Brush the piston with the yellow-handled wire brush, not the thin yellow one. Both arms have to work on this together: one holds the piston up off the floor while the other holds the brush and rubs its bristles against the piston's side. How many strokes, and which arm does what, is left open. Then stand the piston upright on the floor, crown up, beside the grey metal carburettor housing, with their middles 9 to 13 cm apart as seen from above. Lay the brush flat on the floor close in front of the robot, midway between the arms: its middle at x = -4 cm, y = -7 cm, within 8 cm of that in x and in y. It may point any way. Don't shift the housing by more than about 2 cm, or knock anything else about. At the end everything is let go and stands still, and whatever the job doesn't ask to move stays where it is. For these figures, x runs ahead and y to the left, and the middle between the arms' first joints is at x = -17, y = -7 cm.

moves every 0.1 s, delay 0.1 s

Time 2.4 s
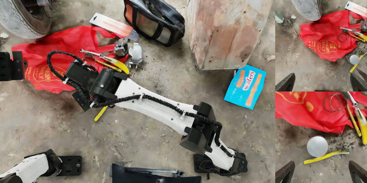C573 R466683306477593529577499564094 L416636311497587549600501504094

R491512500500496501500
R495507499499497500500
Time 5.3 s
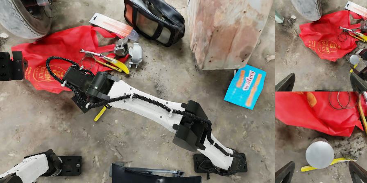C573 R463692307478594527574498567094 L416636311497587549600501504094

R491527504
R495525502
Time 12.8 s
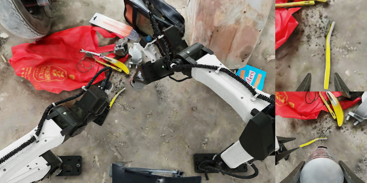C573 R506679319440580501570551549057 L473697297523588542587500451039

R497492501502499502490
R497492501502499502490
R497492501502499502490
R497492501502499502490
R497492501 L507504500
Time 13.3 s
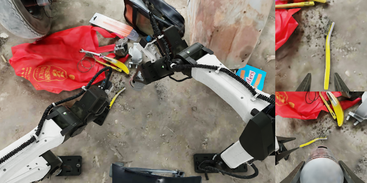C573 R506679319440580501570551550057 L473697297524588542587500451039

R497492501 L511508500
R497492501 L513519503
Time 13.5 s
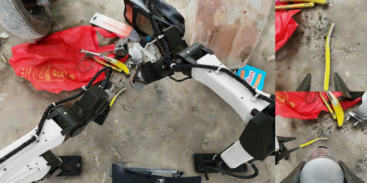C573 R506679319440580501570551550057 L474697297524588542587500450039

R498494501 L515527505
R498495501 L512529507501497499500
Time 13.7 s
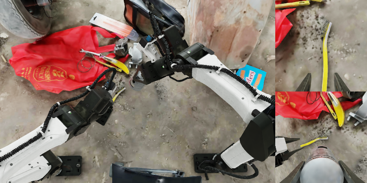C573 R506678319440580502569552550057 L476701297524588541586501449039

R498496502 L510525509502497498500
R498497502 L508516510503497497500
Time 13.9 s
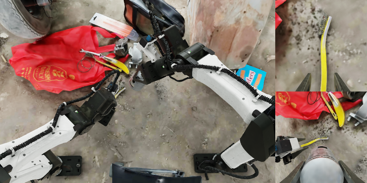C573 R506678318439579502569552551057 L477707297523589539586501448039

R498497502 L507511510504497497500
R498497502 L505505508503497497500
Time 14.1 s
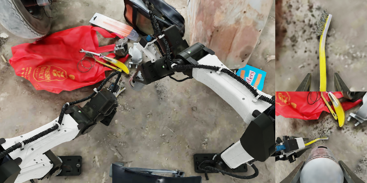C573 R506678318439579502569552551057 L478710298523589539586500448039

R498497502 L503501506503497498500
R498497502 L501499504502497499500
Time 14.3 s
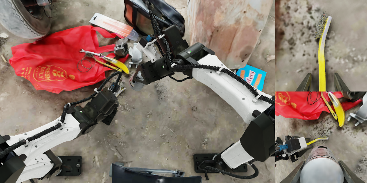C573 R506678319439579502569552551057 L479711299524588540586500448039

R498498501 L499500502501497500500
L498501501500497500500
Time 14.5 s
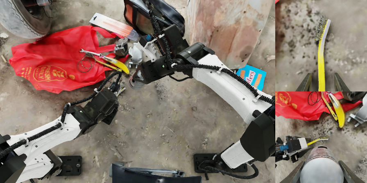C573 R505677319439579502569552551057 L479710299525588541586500448039

L498501501500497500500
L498501501500497500500
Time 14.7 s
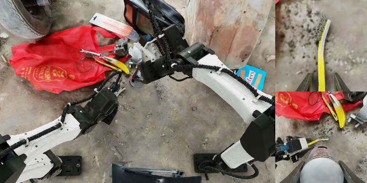C573 R505677319439579502569552551057 L479710300525588541586500448039

L498501501500497500500
L498501501500497500500
L498501501500497501500
L498501501
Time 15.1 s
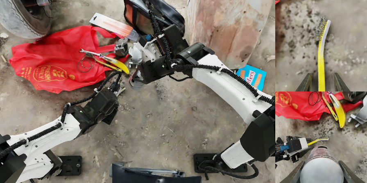C573 R505677319439579502569552551057 L479710300525587541586499449039

L498501500
hold
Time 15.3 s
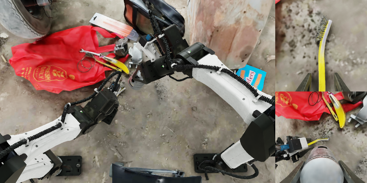C573 R505677319439579502569552551057 L479710300525588541586499450039

hold
L499500500500499501462
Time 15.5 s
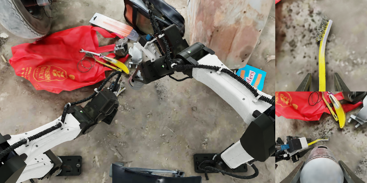C573 R505677319439579502569552551057 L479710300525588542587499450039

L499500500500499501462
L499501500500499501484
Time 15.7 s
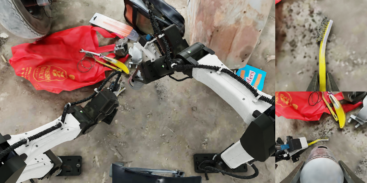C573 R505677319439579502569552551057 L479710300524587542587500450013

L499500500500499501492
L499501500500500501492
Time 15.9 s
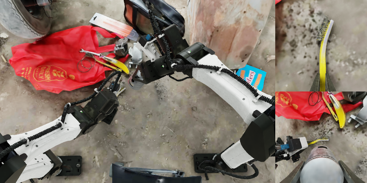C573 R505677319439579502568552551057 L479711300524588542587500450009

L499500500500500500492
R500499501 L499496500
R500498502 L500491500
R499495503 L502475498501502499492
R498493504 L505460497501503497492
R499494504 L521444490503508491492
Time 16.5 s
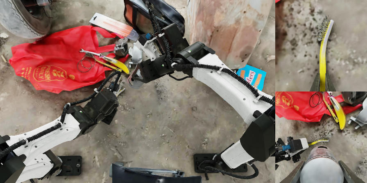C573 R504675320438578504568552552057 L478709299524588542587500450009

R500498502497501498490 L538436484505513487492
R504509497495501497490 L549444474504517485492
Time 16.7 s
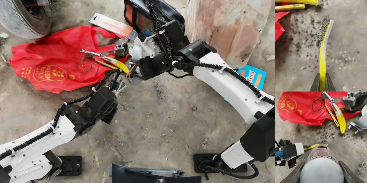C573 R503672322436577506567551554057 L481701299529585544585498448009

R506519493494501496490 L554453469502518485492
R508524490493501496490 L544463479501515486492
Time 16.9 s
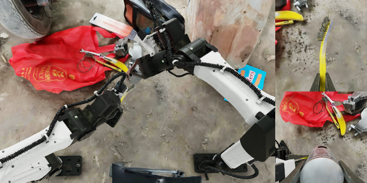C573 R503671322436576507567551554057 L489694295539581544580494440009

R508526489493501496490 L535466490501512487492
R507523490494501496490 L523471499501507489492
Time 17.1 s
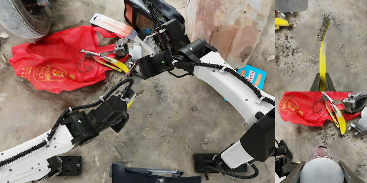C573 R503673321436577505567551553057 L495691291546579540574491434009

R505516494496501498490 L519474502502505491492
R503512496497501499490 L515476503503503492492
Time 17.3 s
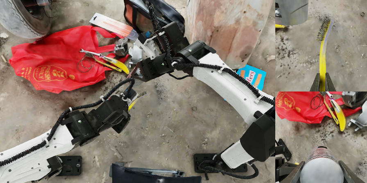C573 R504675320437578504568552552057 L497690290548579538573488432009

R504512496497501498490 L513478504503503493492
R504512495497500498490 L513478504503502493492
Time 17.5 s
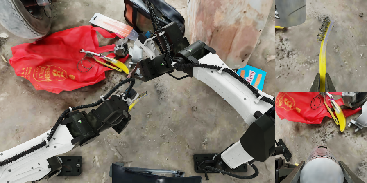C573 R504675320437578504568552553057 L497690290549579538572488432009

R504511495497500498490 L513478504503502493492
R504511495497501498490 L513478504503502493492
R504511495497501498490 L512478505503502493492
R504511495497501498490 L512478505503502493492
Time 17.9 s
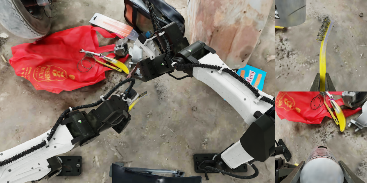C573 R504675320437578504568552553057 L497689290549579538572488432009

R504511495497500498490 L511480504503502493492
R504511495497501498490 L509483503502502494492
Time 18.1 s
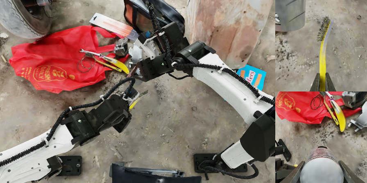C573 R504675320437578504568552553057 L498688291550578538572487432009

R504511495497501498490 L508484503502502495492
R504511495497501498490 L508485503502502495492
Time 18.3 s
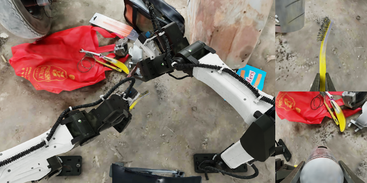C573 R504675320437578505568552553057 L498688291551577538572486432009

R504511495497500498490 L508484502503502495492
R504511495497500498490 L508484502503502495492
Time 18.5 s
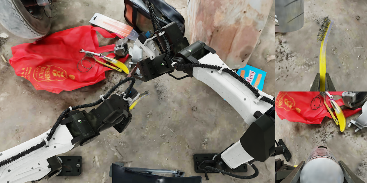C573 R504675320437578504568552553057 L498688290551577538572486431009

R504509495497500498490 L508484503503502495492
R503509496497501498490 L507485503502501495492
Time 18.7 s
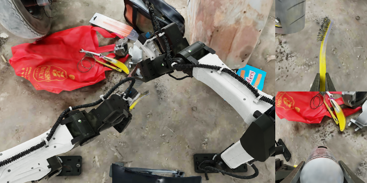C573 R504675320437578504568552552057 L498688290551577538572486431009

R503508496497501499490 L507485503502501496492
R503509496497501499490 L507485503502502496492
R503508496497500499490 L507485503502501496492
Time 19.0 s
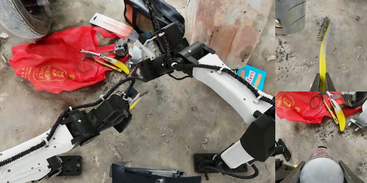C573 R504676320437578504568552552057 L498688291551577538571486431009

R503507497 L506485503502501496492
R503506497 L507486502502502496492
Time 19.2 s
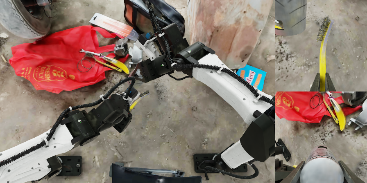C573 R504676320437578504568552552057 L499688291551577538571486431009

R503506497 L506486503502501496492
R503506497 L506486503502501496492
R503506497 L506486502502502496492
R503506497 L504484508502501496492
R503506497 L501482513502502496492
R503506498 L498481519502502496492
R502505498 L495481522502502497492
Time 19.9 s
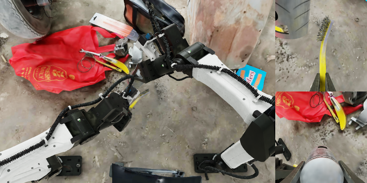C573 R504677319438578503568552552057 L498687292552576538572485432009

R502503499 L495486520502503498492
R501503499 L496491517501504499492
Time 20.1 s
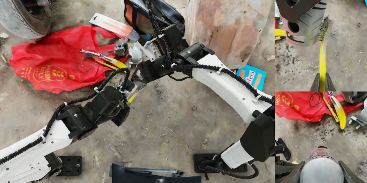C573 R504677319437578503568552552057 L497685296553575539572484432009

R502503498 L500489515501503499492
R503504497 L503485514
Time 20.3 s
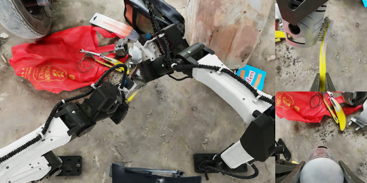C573 R504676320437578504567552552057 L497684297555575537570483431009

R503505495497500498490 L505481513
R503505495497500498490 L506478513
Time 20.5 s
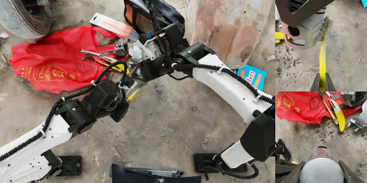C573 R504676321437577504567552552057 L497683298555575536569482430009

R503505495497500498490 L501486509
R503505494497500497490 L496497505
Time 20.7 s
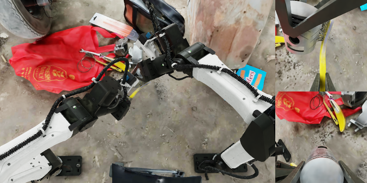C573 R504676321437577505567552552057 L499681299556574536569482430009

R503505494497500497490 L489510501
R503505494497500497490 L485519498
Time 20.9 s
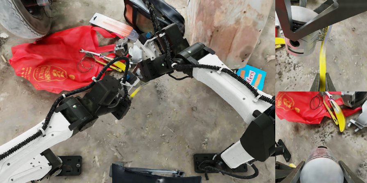C573 R504676321437577505567552552057 L499680300557574536569482429009

R503505494497500497490 L483522497
R503505494497500497490 L484517497
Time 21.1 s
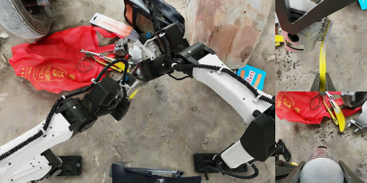C573 R504676321437577505567552552057 L497684298556575535569482430009

R503505495497500498490 L493501503504499500492
R503504495497500498490 L498490507505499499492
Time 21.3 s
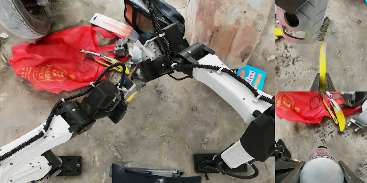C573 R504676320437577504568552552057 L496687297555576534569482430009

R503504496498500498490 L503481511504499499492
R503504496498500498490 L507473514504499499492
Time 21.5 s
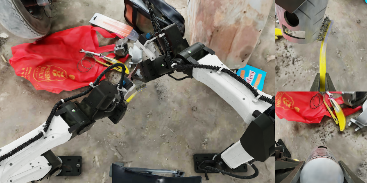C573 R504676320437577504567552552057 L495687297555576534569482430009

R503504496498500498490 L510469515504499499492
R503504496 L509470515504499500492
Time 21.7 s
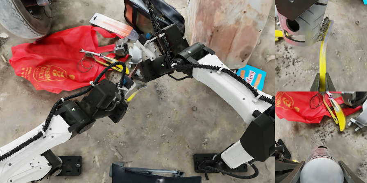C573 R504676320437578504568552552057 L497685298556575534568482429009

R503504496498500498490 L502485510503498501492
R503504496 L496496506503498501492
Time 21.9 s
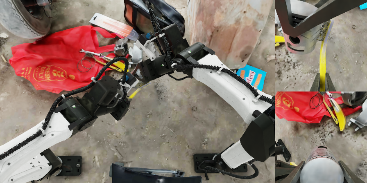C573 R504677320437578504568552552057 L498681299557575534568481429009

R503504496 L491507503503498501492
R502503496 L487516500503498501492
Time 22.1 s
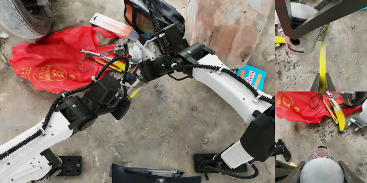C573 R504677320437578504568552552057 L499681299557575534568481429009

R502503496 L485519499503498501492
R502503497 L483518499503497502492
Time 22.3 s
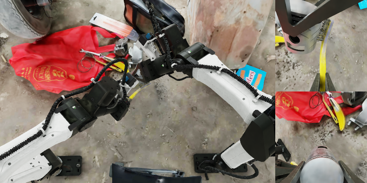C573 R505677320438578504568552552057 L498684298557575534567481428009

R501502498 L490504504503497501492
R501502499 L495493508504497500492
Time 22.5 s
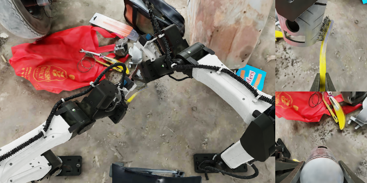C573 R505677320438578503568552551057 L496687297556575534567482428009

R501501499 L500483512503497500492
L505475515503497500492
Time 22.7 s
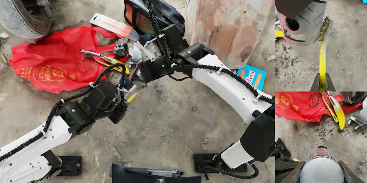C573 R505677320438578503568552551057 L496687297556575534567482428009

R501501499 L507471516504497500492
R501501499 L508472517504497500492
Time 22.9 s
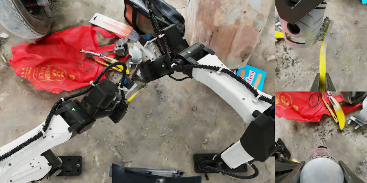C573 R505677320438578503568552551057 L497684297556575534567482428009

R501502498 L501485512504496500492
R501502498 L496495508503496501492
